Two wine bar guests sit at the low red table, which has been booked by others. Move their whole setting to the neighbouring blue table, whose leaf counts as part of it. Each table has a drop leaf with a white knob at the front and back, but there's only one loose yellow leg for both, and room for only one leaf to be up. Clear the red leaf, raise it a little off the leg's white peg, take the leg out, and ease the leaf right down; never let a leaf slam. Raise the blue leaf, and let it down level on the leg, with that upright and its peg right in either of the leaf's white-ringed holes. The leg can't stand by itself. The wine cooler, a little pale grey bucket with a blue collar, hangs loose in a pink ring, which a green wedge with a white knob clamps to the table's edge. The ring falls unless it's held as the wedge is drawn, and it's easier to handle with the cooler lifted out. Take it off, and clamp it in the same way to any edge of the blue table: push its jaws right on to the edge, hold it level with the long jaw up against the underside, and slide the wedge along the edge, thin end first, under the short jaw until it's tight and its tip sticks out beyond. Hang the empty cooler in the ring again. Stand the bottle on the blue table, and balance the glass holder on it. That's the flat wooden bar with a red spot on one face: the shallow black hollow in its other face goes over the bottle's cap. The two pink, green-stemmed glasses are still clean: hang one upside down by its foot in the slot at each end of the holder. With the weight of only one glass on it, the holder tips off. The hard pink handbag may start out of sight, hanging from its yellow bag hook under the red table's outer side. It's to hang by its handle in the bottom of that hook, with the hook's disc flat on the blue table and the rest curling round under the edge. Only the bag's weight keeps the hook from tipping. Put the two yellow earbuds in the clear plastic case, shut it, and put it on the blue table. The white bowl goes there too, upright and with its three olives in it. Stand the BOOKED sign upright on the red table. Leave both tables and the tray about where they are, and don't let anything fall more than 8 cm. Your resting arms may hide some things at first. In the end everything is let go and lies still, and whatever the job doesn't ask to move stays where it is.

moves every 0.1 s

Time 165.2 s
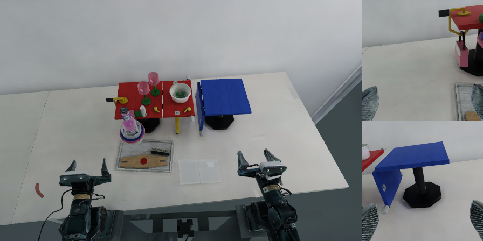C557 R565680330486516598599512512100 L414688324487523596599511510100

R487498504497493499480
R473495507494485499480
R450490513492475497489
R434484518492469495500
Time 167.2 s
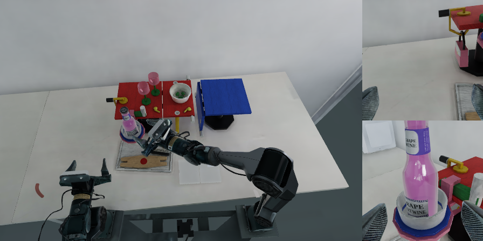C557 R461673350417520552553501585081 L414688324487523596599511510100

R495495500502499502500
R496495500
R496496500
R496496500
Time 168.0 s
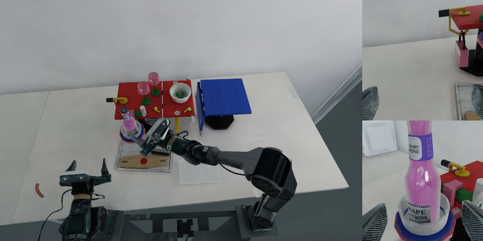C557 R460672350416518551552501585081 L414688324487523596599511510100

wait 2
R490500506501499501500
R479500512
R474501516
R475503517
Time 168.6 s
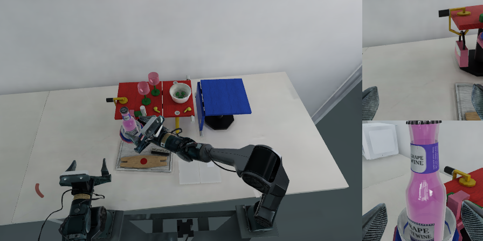C557 R453671353415515550551500586081 L414688324487523596599511510100

R480505514
R484507511
R491507507
R497506504
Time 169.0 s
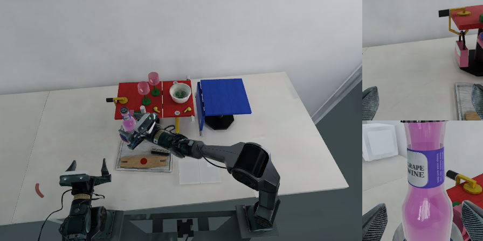C557 R447672356415515550551499586081 L414688324487523596599511510100

R500505502
R501504501
R501504501
R501504500
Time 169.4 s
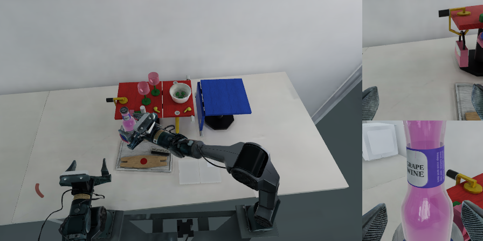C557 R447672356415515550551500586081 L414688324487523596599511510100

R501504500
R501502500
hold
hold
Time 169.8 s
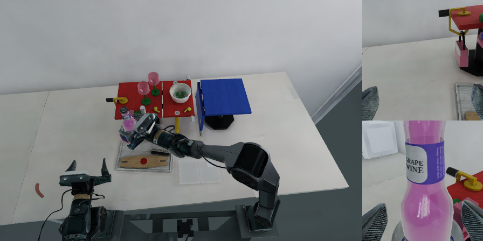C557 R447673356415516550551500586081 L414688324487523596599511510100

R500500500501500500460
R500500500501500500460
R500500500501500500471
R500500500500500500490
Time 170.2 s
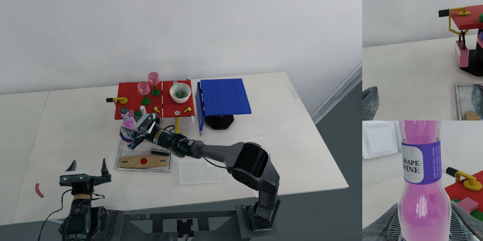C557 R447673356415516550551500586048 L414688324487523596599511510100

R500500500500500500491
R500500500500500500491
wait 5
R501487500
R501474500
R501460499
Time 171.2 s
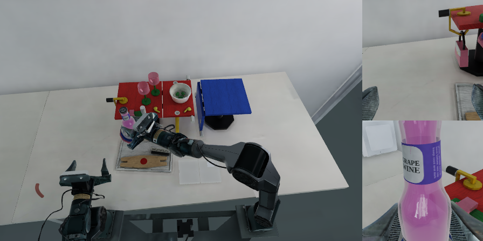C557 R448673356416520550551500586048 L414688324487523596599511510100

R501446498
R501432498503499504490
R501418498505499507490
R511410501505502511490
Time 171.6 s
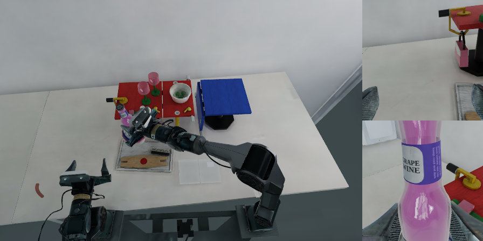C557 R448669356418530549551499586048 L414688324487523596599511510100

R522408505504504513490
R547417512502510515490
R567427519499514515490
R582442525500517513490
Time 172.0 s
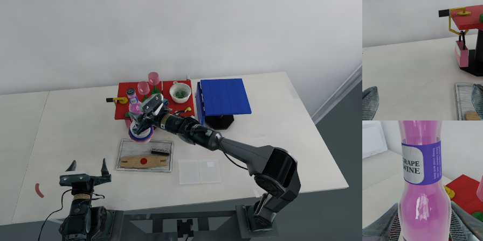C557 R461653360422527557560505580048 L414688324487523596599511510100

R588454529499519512490
R590467531501520509490
R589475533502521506490
R588476532504521505490
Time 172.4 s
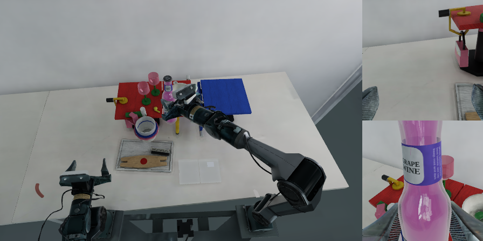C557 R490653372437531571577509564048 L414688324487523596599511510100

R587472531507521505490
R586467531510521505490
R585463532513521505490
R584461535516521504490
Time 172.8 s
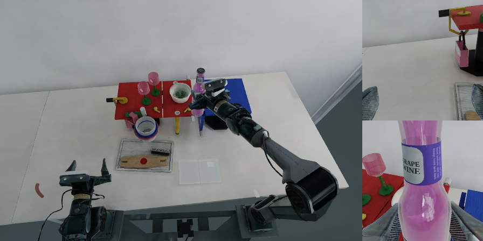C557 R519655383457533584590508542048 L414688324487523596599511510100

R583460537519521502490
R581464538519521501490
R580469539519521500490
R572478535515519499490
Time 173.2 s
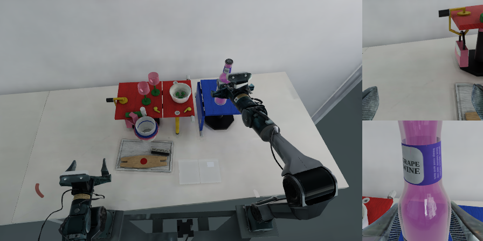C557 R542654395476527593597504524048 L414688324487523596599511510100

R566484530513518498490
R550485521511513498490
R539491515509510497490
R524496509507506498490
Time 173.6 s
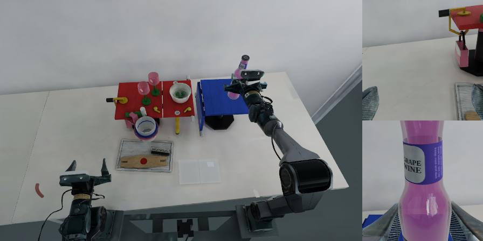C557 R559656403491521597600502508048 L414688324487523596599511510100

R514501506506503498490
R509500503505502498490
R507500502504502499490
R507500501
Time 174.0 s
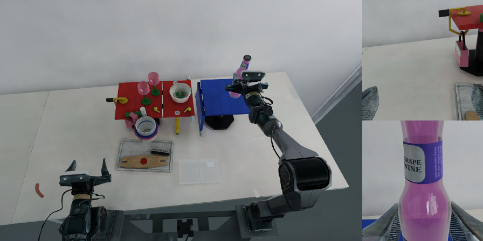C557 R560656404493517598600501507048 L414688324487523596599511510100

R506500501
R506500501
R506499501
R505500501
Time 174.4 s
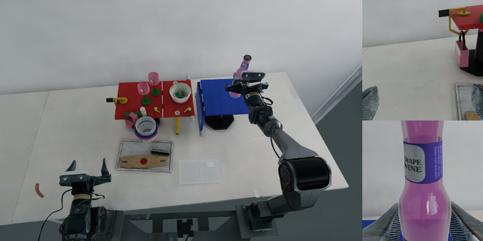C557 R560656404493517598600500507048 L414688324487523596599511510100

R505500501
R504500501
R503500500
hold
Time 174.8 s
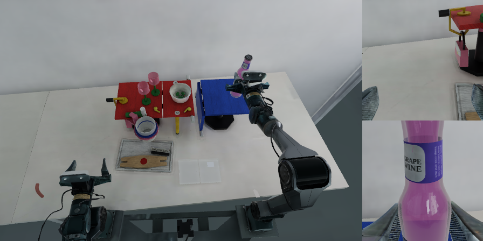C557 R561656404494516599600500506048 L414688324487523596599511510100

hold
hold
hold
R500500500500500500533
R499500500500500500533
